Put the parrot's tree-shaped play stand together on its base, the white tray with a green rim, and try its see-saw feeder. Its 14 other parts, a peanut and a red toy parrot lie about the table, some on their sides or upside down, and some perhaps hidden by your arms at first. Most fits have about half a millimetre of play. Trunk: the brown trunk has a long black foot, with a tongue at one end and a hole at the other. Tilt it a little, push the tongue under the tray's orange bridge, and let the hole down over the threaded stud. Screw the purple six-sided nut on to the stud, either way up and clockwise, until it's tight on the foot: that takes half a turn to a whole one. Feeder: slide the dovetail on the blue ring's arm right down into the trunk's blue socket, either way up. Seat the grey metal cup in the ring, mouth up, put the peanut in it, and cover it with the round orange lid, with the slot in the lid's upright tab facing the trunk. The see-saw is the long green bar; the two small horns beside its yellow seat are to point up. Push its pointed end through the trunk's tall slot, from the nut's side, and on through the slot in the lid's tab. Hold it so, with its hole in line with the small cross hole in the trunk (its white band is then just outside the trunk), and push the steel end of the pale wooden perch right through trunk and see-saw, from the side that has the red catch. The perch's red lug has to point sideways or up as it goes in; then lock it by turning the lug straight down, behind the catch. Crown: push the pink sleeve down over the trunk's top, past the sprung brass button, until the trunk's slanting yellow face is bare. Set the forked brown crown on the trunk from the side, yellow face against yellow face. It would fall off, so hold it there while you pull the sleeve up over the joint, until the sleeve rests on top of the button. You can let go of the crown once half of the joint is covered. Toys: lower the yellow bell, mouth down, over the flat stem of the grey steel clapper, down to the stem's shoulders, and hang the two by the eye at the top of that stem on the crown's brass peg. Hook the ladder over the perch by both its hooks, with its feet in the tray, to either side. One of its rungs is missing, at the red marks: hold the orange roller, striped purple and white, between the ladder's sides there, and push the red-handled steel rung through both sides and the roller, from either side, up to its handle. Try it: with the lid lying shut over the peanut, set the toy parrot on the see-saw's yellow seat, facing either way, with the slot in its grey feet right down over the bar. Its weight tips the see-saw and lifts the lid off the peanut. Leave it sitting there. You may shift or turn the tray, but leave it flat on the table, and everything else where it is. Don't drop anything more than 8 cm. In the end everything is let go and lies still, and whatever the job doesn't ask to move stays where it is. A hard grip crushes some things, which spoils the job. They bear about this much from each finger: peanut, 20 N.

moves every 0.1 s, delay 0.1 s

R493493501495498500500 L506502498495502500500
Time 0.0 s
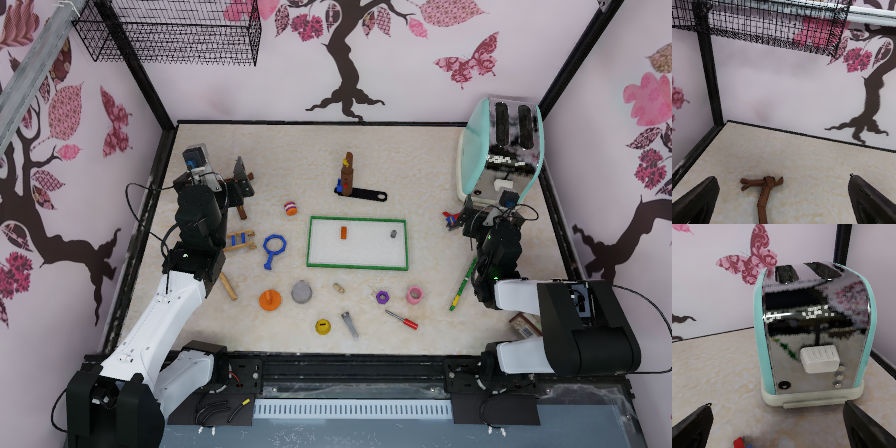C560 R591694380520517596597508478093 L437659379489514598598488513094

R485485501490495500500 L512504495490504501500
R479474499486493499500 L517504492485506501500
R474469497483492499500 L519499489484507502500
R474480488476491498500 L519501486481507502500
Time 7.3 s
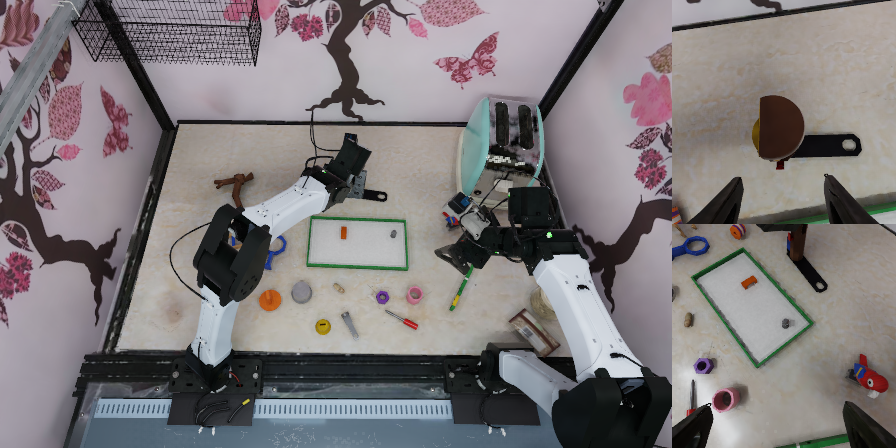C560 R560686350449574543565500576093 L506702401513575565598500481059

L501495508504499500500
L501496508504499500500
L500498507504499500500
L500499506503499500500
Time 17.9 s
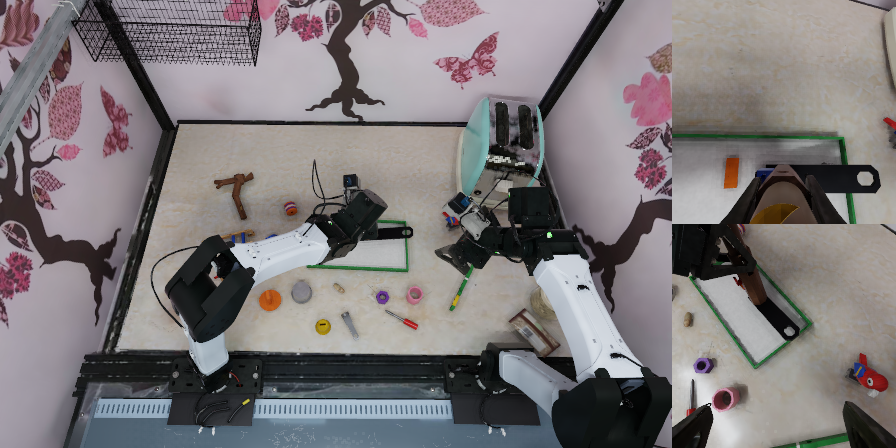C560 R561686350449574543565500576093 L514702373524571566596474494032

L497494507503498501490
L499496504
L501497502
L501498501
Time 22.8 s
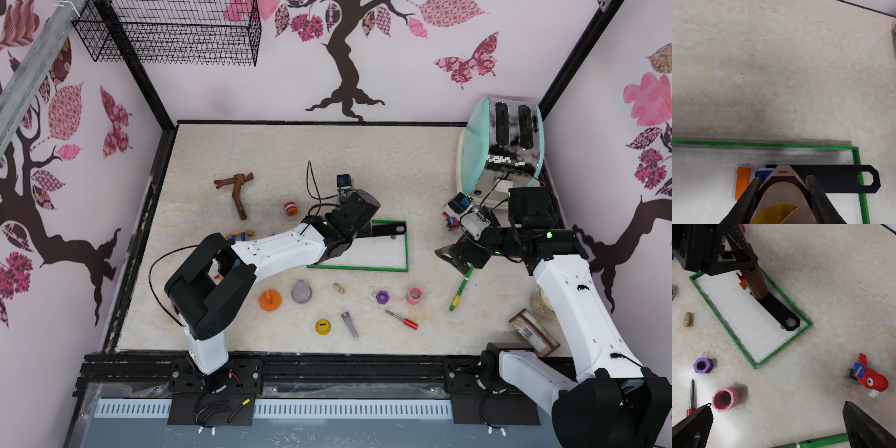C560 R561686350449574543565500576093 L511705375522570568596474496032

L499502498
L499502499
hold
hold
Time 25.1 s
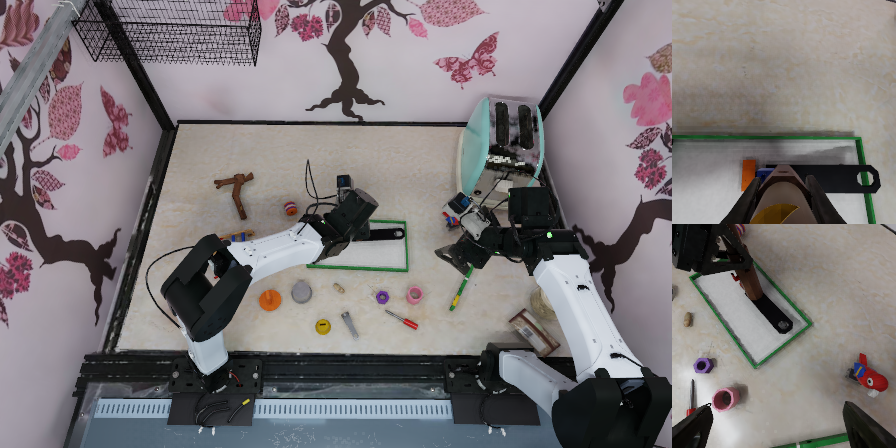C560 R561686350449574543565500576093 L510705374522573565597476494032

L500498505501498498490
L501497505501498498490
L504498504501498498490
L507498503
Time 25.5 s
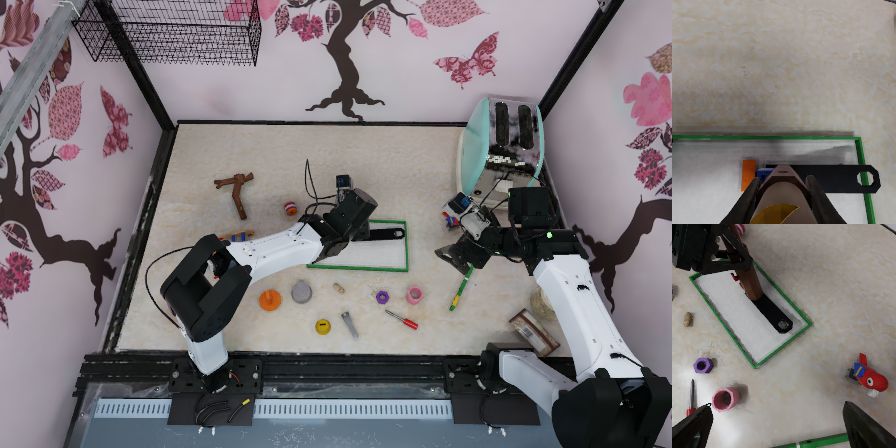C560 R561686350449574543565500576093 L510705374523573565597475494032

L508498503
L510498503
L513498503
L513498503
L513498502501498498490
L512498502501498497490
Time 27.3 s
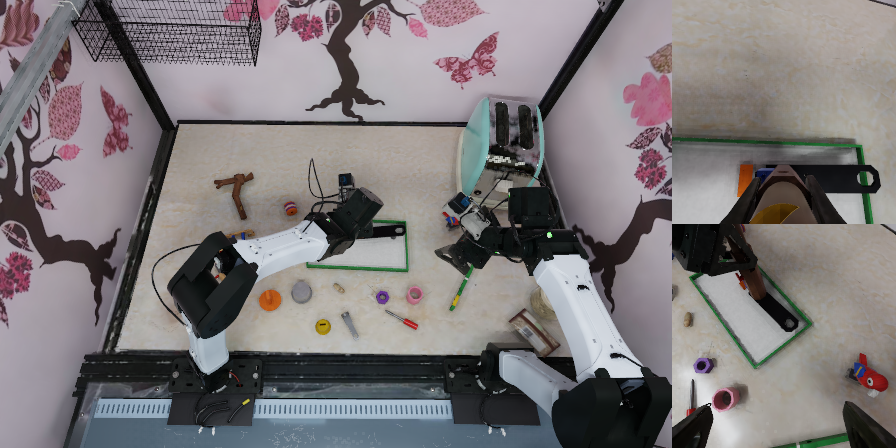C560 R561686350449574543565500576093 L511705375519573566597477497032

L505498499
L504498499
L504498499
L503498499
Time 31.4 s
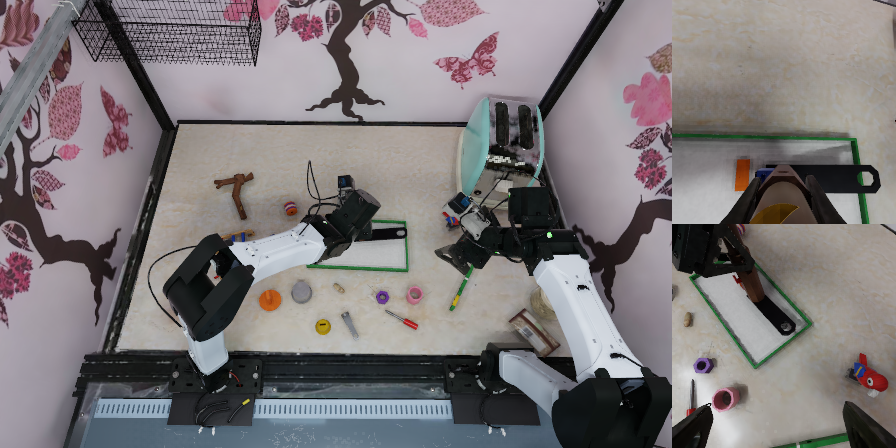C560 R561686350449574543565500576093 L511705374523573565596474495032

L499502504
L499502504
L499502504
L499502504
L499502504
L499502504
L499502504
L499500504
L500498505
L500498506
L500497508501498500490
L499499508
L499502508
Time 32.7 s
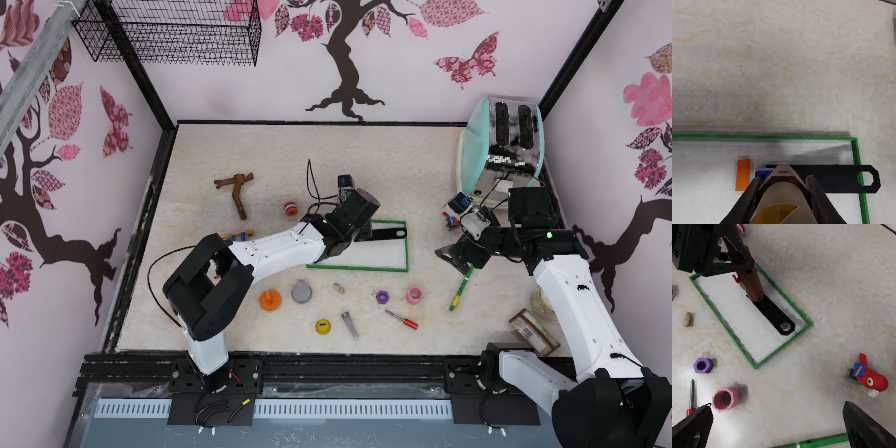C560 R561686350449574543565500576093 L511705374523573564597474495032

L500501508
L500501507
L500501507
L500501507
L500501508
L500501507
L500501507
L501501507
L501501506
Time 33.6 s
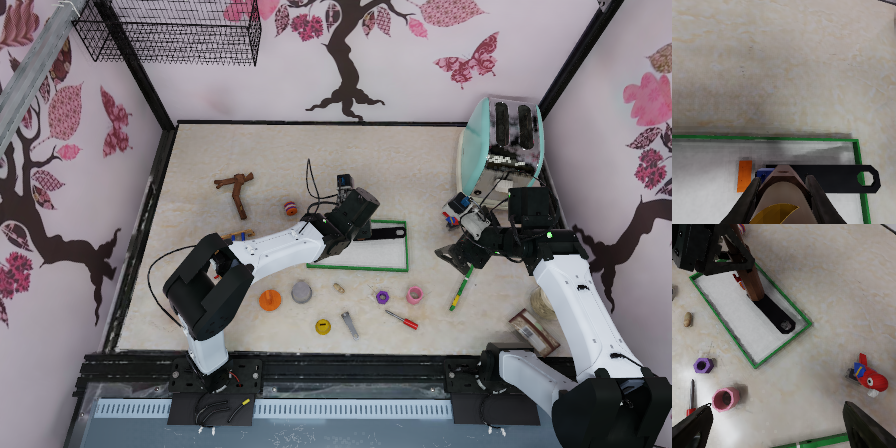C560 R561686350449574543565500576093 L511705374522573565597474495032

L501501504
L501501504
L501501503
L501501502
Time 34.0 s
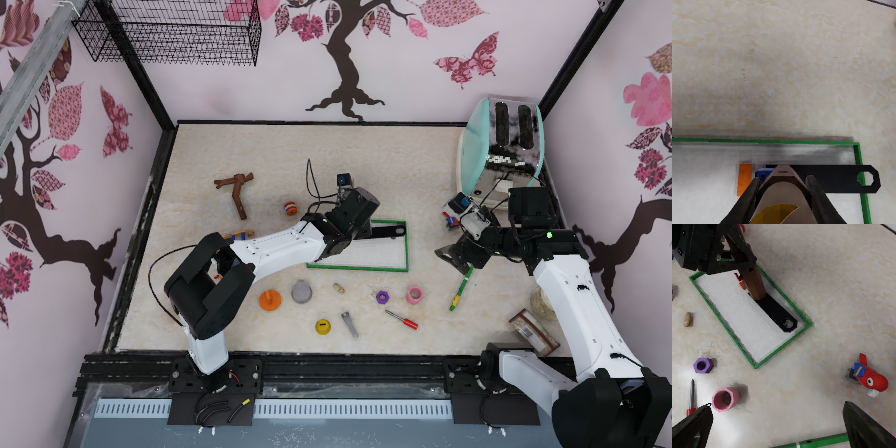C560 R561686350449574543565500576093 L511705375522572565597475496032

L501501502
L501501501
L501501501
L498501500
L496501499500500501490
L494501499
L493502498
L491502497500500503490
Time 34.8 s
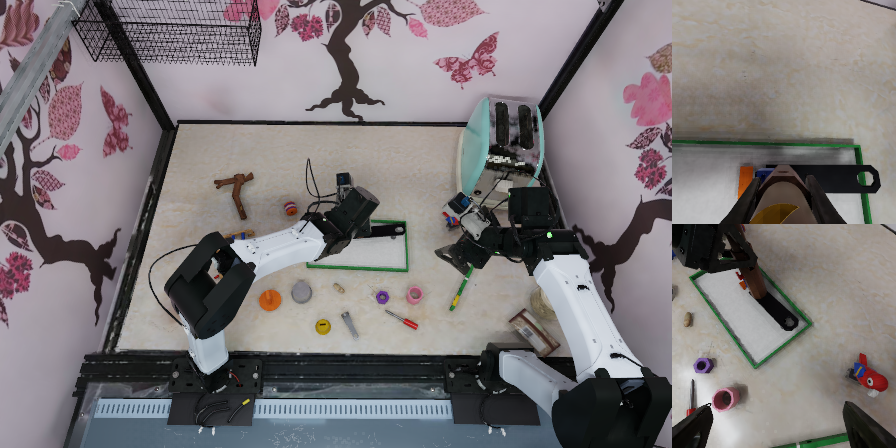C560 R561686350449574543565500576093 L510705376522572566597475496032

L488502497499501505490
L489502496499500505490
L489503496499500504490
L490502495499500504490
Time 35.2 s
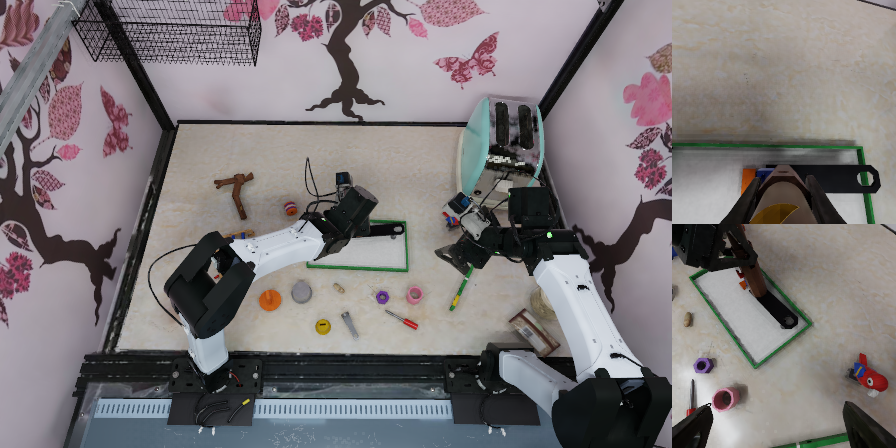C560 R561686350449574543565500576093 L510705376521572566597475496032

L490502495499500504490
L490502495499500504490
L490503495499500504490
L490503495499500504490
L491502496499500504490
L492502496499499504490
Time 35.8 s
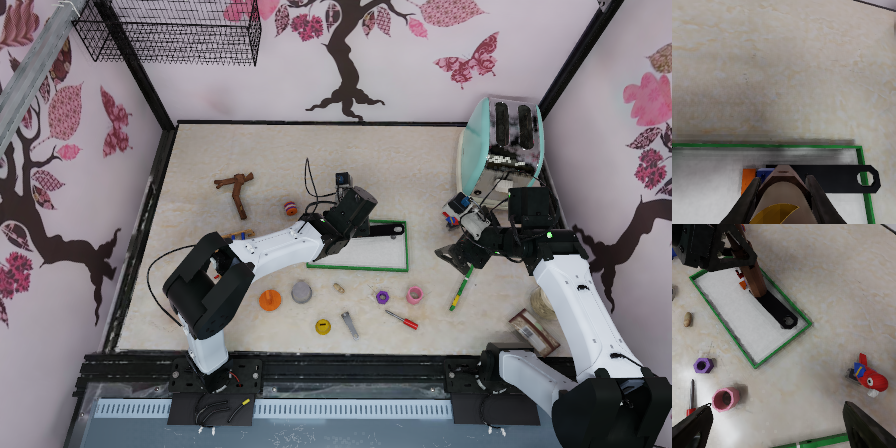C560 R561686350449574543565500576093 L510705376522571566597475495032

L492502497499499504490
L492502497499499504490
L496500496498499501490
L500498495498500499490
L503497495498500498490
L504496494
L506497494
L509497494
L512497494
L515497494
L514496495
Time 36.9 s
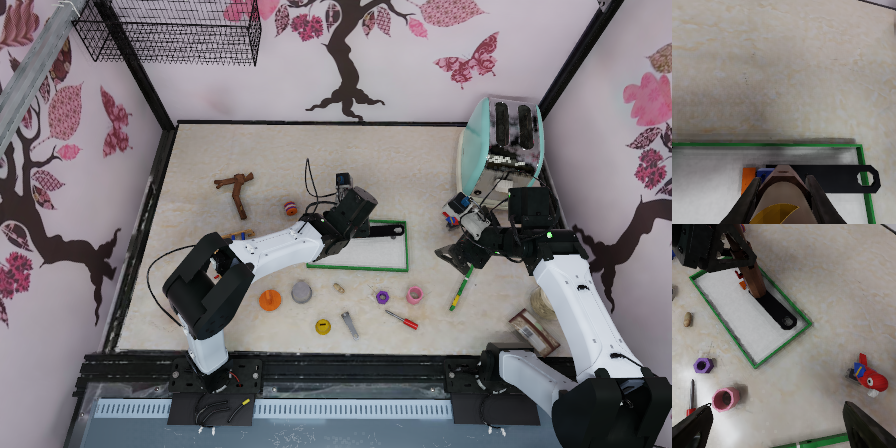C560 R561686350449574543565500576093 L510705375521572566597476495032

L515497497499500496490
L516497498500500495490
L517496499500500495490
L516496499500500495490
L516496499500500495490
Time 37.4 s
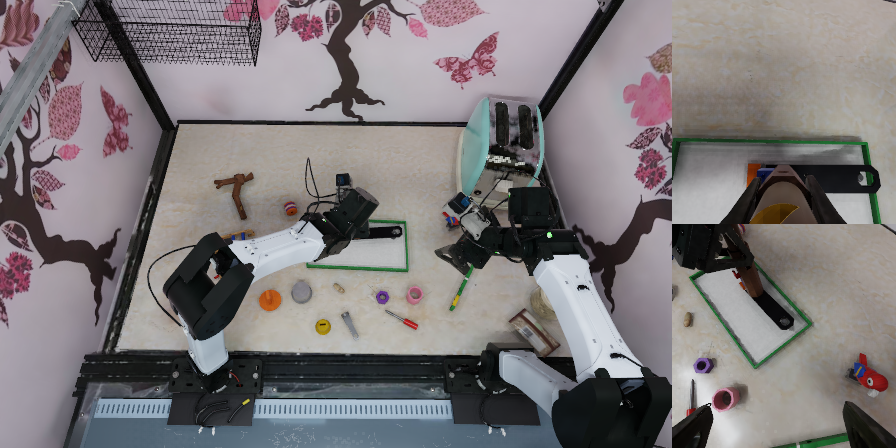C560 R561686350449574543565500576093 L509705375519573566597478496032

L515497499500501495490
L514496499500501494490
L513496500500502494490
L512496500500502494490
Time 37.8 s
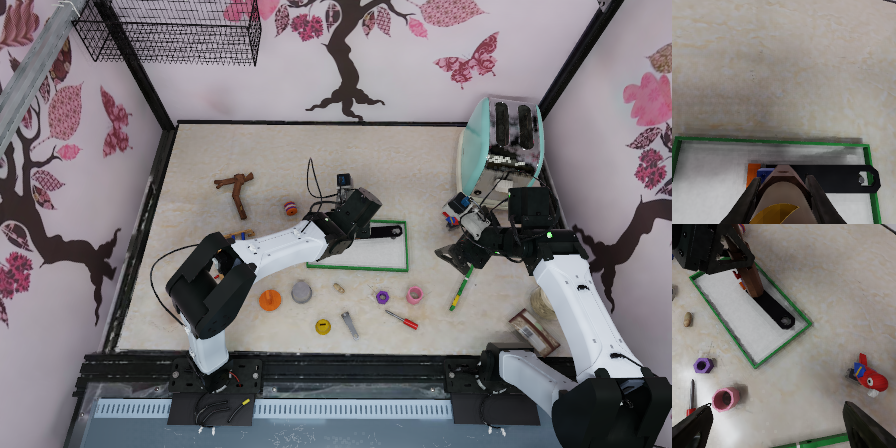C560 R561686350449574543565500576093 L509705375517573566598479498032

L512496500500502495490
L511496500500503495490
L510496500501502496490
L510496500501503496490
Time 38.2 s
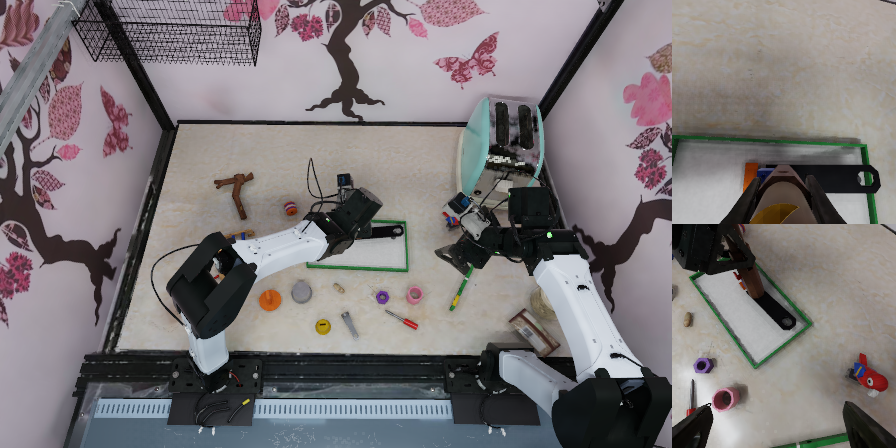C560 R561686350449574543565500576093 L510705375518573566598478498032

L507496502501502496490
L505497503501502496490
L504499503501502496490
L503501503501502496490
L503501503501502496490
L503501503501502496490
L503501503501502496490
L503501502501502496490
L503501502501502496490
L502501502501502497490
L497502503
L494502502
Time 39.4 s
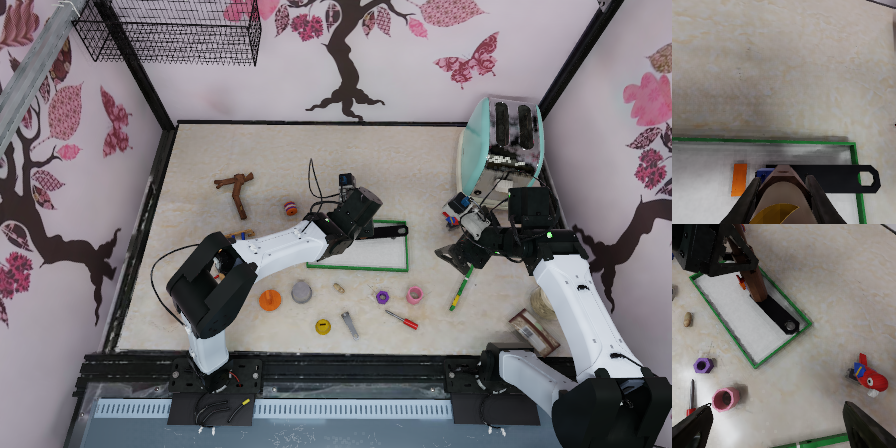C560 R561686350449574543565500576093 L512705375523572565596473496032

L493502502
L493502501
L493502500
L493502500
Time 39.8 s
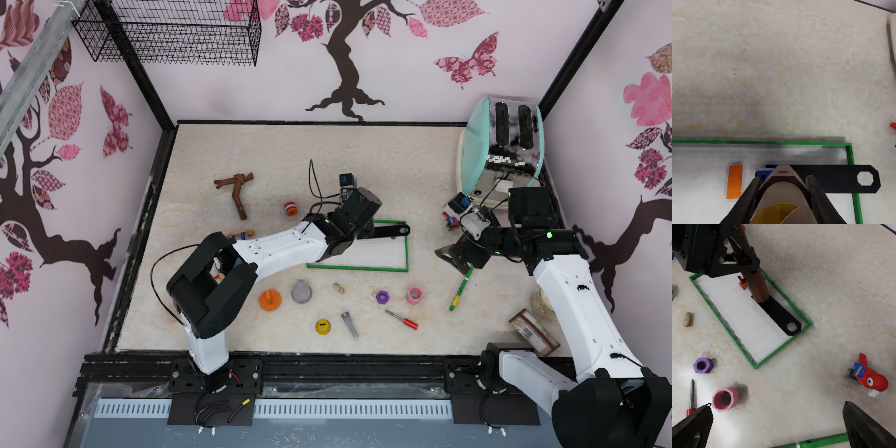C560 R561686350449574543565500576093 L513705375524572565596472495032

L493501500
L494501500
L491501499
L488501499500499503490
L486502499500499504490
L484502499500498505490
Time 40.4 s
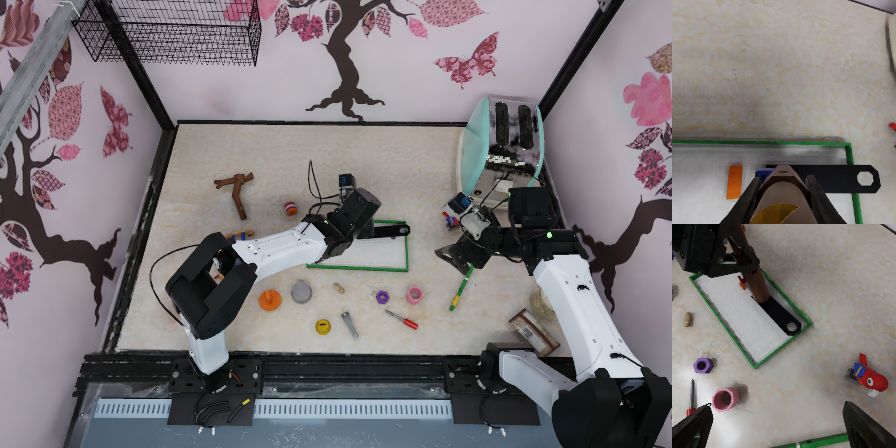C560 R561686350449574543565500576093 L513705375525571566596471495032

L482503499499498507490
L480503499499498509490
L480503499499498510490
L480503499499498509490
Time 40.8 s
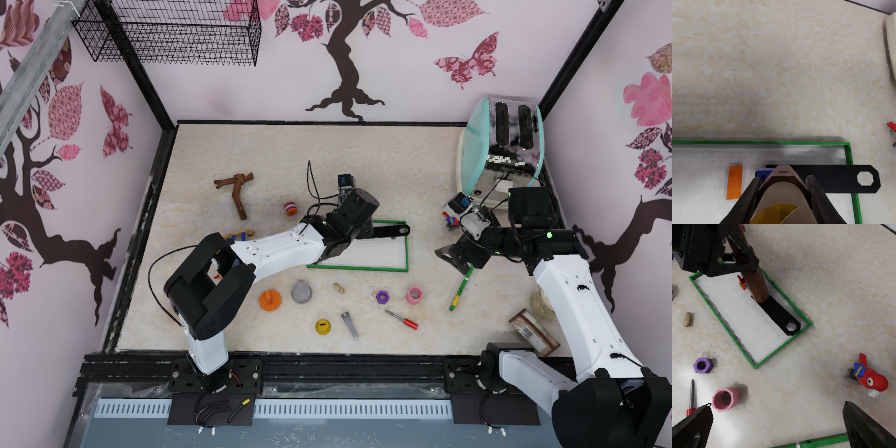C560 R561686350449574543565500576093 L513705375526571566595471494032

L480503499499498509490
L480503499499497509490
L480503499499497508490
L481503499499497508490
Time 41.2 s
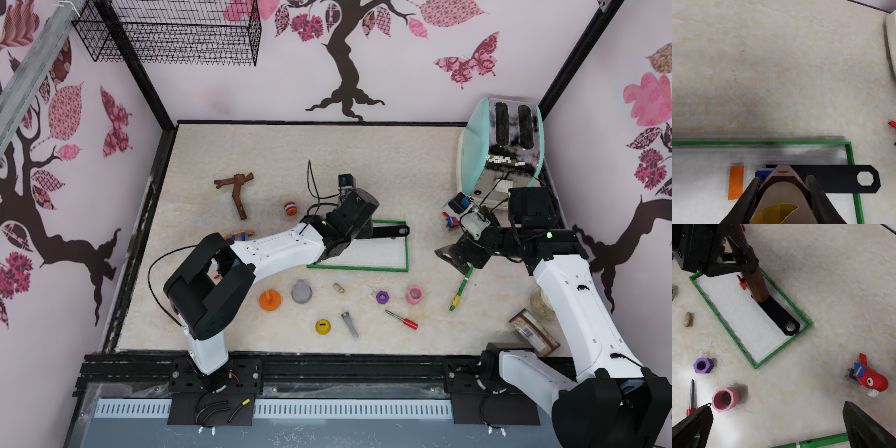C560 R561686350449574543565500576093 L512705375526571566596472493032

L482503499499497508490
L486503499499498506490
L492503499499498504490
L496503499
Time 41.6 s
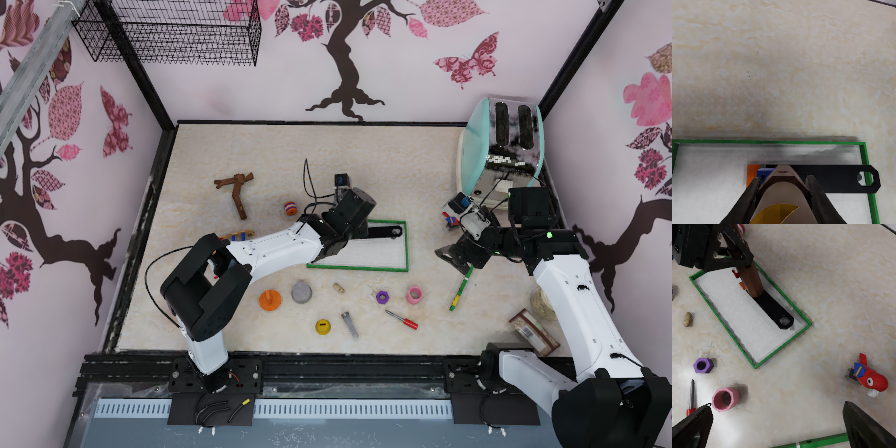C560 R561686350449574543565500576093 L508705375521572566597477495032

L497502499
L498502500
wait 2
L502501499500500502490
L504502499500500504490
L505502499500500506490
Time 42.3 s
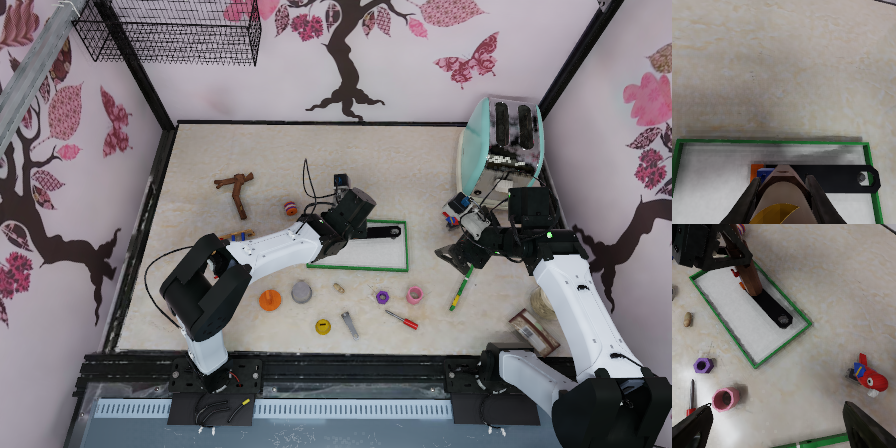C560 R561686350449574543565500576093 L508705375520572566597478495032

L506503499500500507490
L507503499500501508490
L507503499500501508490
L508503499500501509490
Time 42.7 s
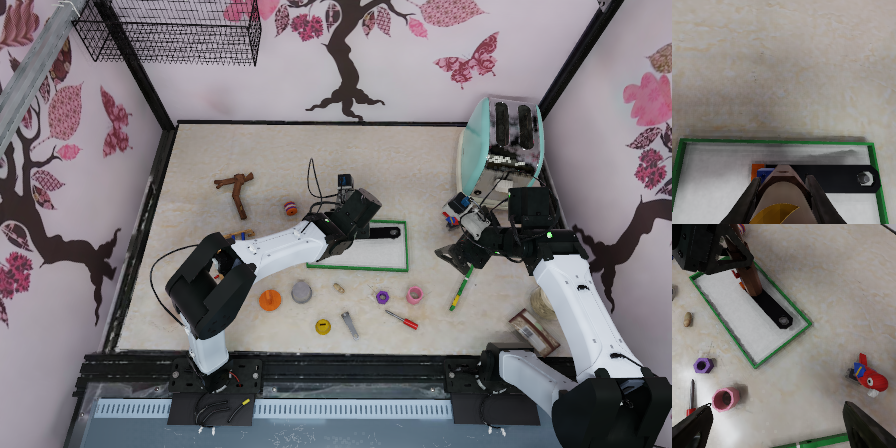C560 R561686350449574543565500576093 L509705375515573566598483496032

L508503499500501509490
L508503499500501509490
L508503499500501508490
L508503499500501508490
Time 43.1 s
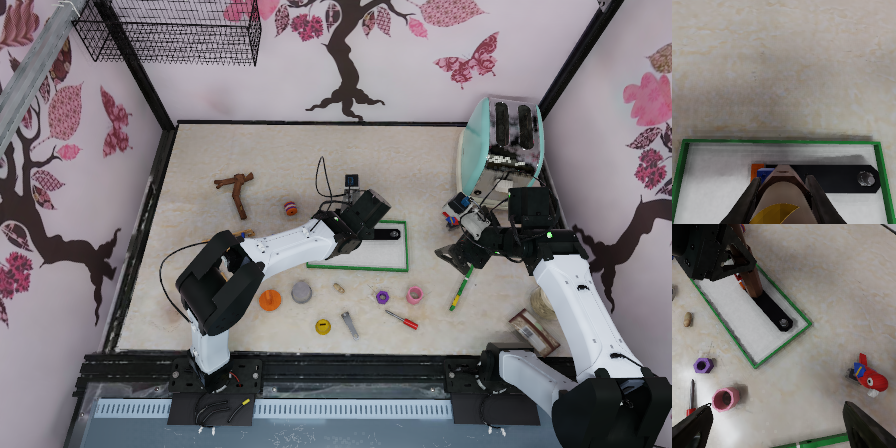C560 R561686350449574543565500576093 L510706375510574566599490496032

L508503499500501508490
L507503499500501506490
L505502499500501504490
L504502499
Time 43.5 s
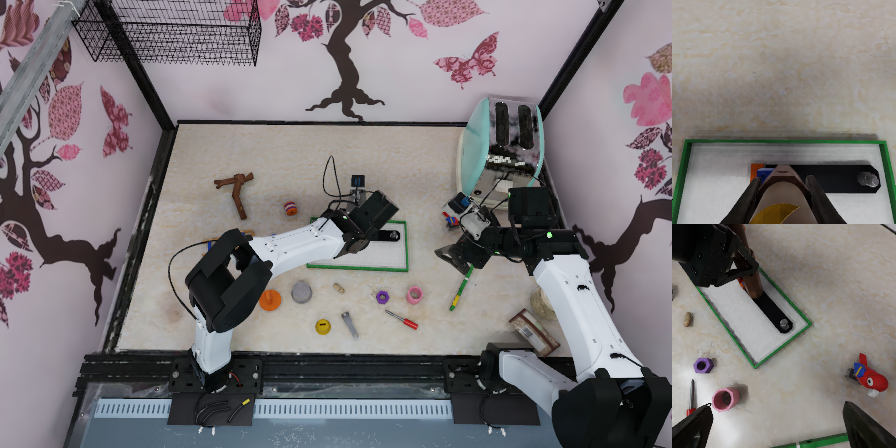C560 R561686350449574543565500576093 L511706375506574567600496496032

L504502499
L504502499
L503502499
L503501499
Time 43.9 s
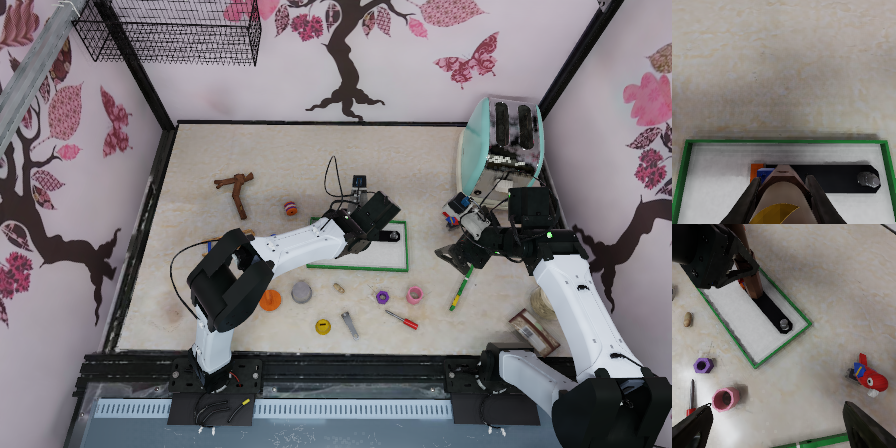C560 R561686350449574543565500576093 L512706375505574567600498496032

L503501499
L502501499
L502501500
L502501500
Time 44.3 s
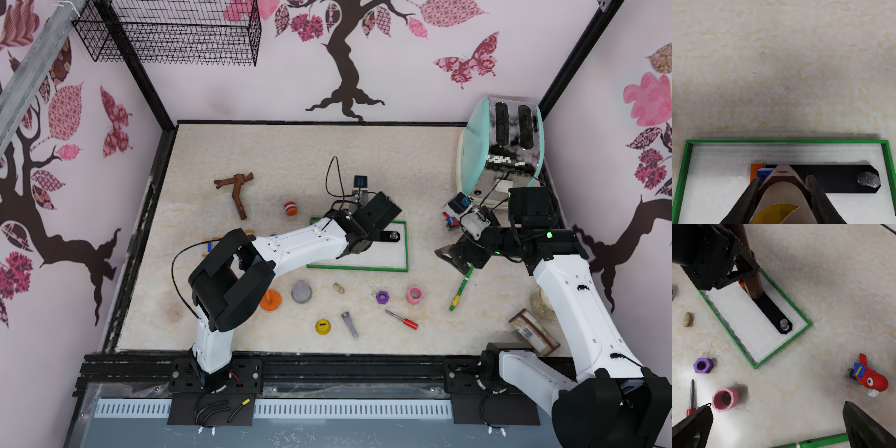C560 R561686350449574543565500576093 L512706375504574567600499495032

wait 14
L500501499499500500527
L501501499499500500527
L501501499500500500524
L503492503503500498506
L504486505505499496500
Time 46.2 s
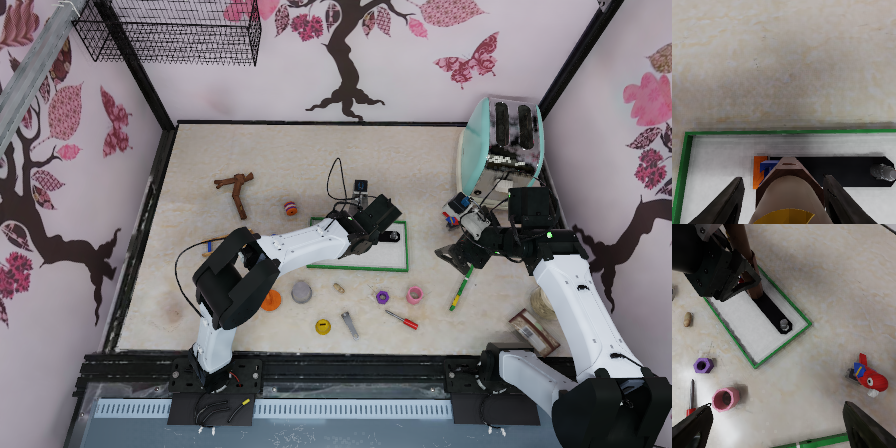C560 R561686350449574543565500576093 L511710373501577563600503495058

L504486505505499496500
L504487505504499496500
L503482501504499496500
L501477496504499497500
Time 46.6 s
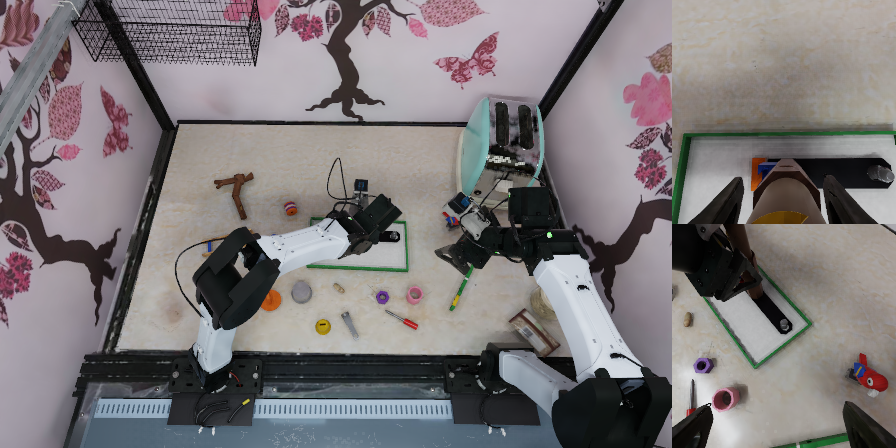C560 R561686350449574543565500576093 L511710374502577564600502494058

L499472492503500498500
L496472488
L491473485499501502500
L486474484496501504500
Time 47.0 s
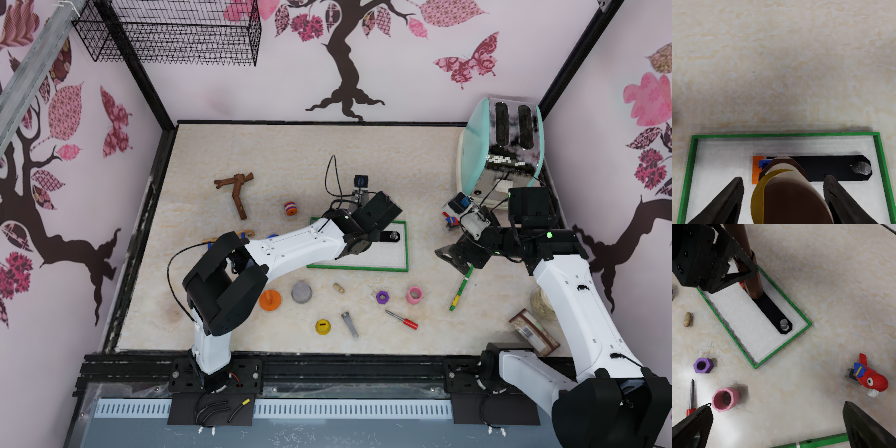C560 R561686350449574543565500576093 L512703372505575566600499493058

R493506496496497498460 L480473484493503505500
R486511492492495495460 L478471483492505506500
R480518487489493490473 L476472480489508506500
R478520485487492487493 L474473480487509506500
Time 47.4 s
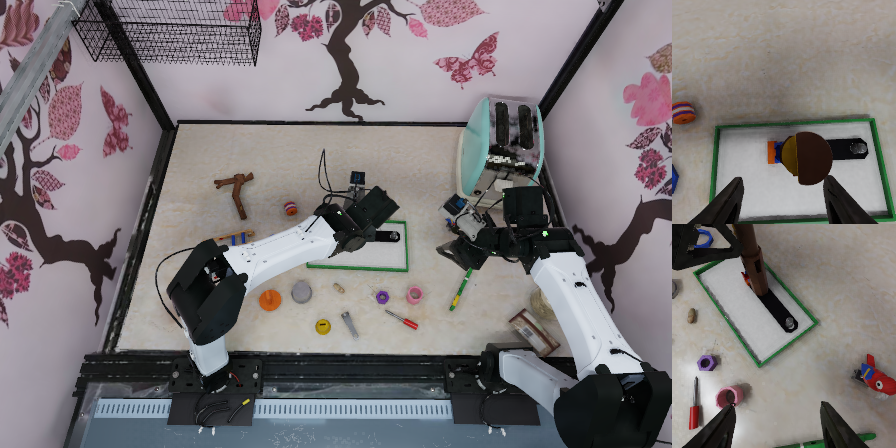C560 R558688349449577538562502579058 L508694368505578563599502490058

R480520484487493484500 L475475478484512504500
R481521485487493481500 L478476475483515502500
R481522483488493480500 L480472476484518498500
R480523482489492479500 L483467478487520494500
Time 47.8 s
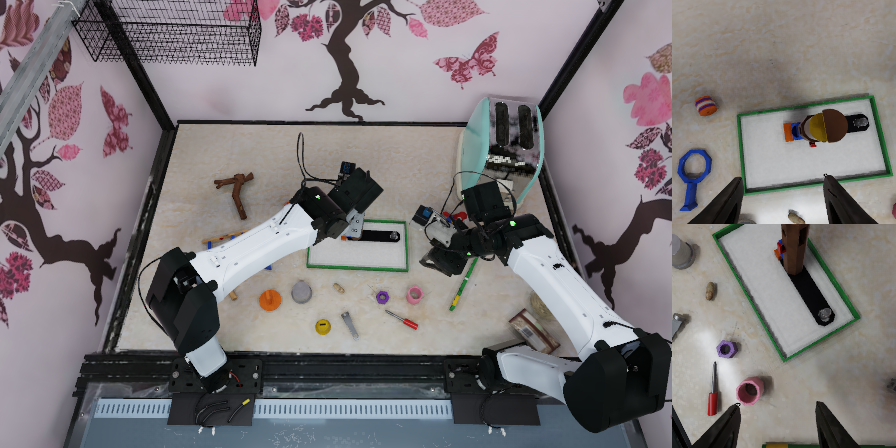C560 R548695344457588521551504586054 L501685364509584553598502480058

R481522482491492479500 L480465479490523492500
R480520483493491479500 L477465479492525491500
R489513489496495484500 L484476482494521494500
R488513488496495485500 L481483480496522494500
